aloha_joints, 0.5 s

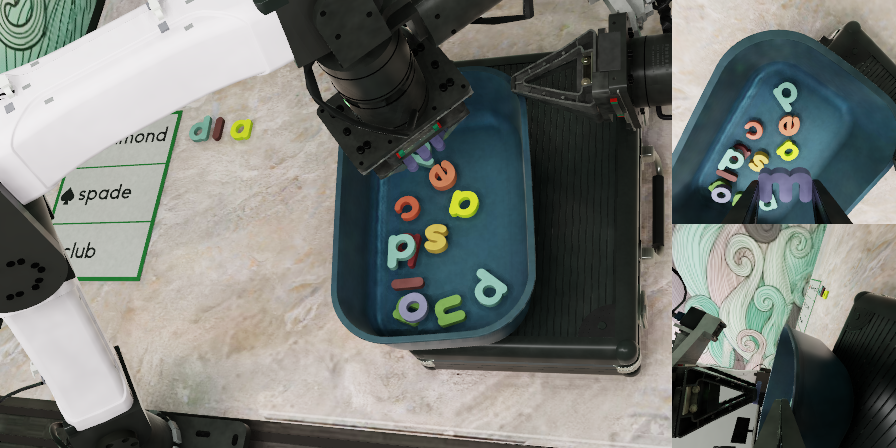R joints 15 115 42 65 -75 68, 320 -48 132, -1 100 -4, 24 -3 -97, 0. L joints -52 110 102 -80 -10 -93, 249 31 161, 15 8 -99, 65 -76 3, 36. Camera -121 -205 779, 40 40 -83, 17 -92 -36
[-0.916, 1.919, 1.772, -1.390, -0.173, -1.615, 0.38, 0.260, 2.016, 0.735, 1.138, -1.313, 1.193, 0.00]

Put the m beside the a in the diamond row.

[-0.700, 1.785, 1.674, -1.369, -0.165, -1.213, 0.34, 0.260, 2.016, 0.735, 1.138, -1.313, 1.193, 0.00]
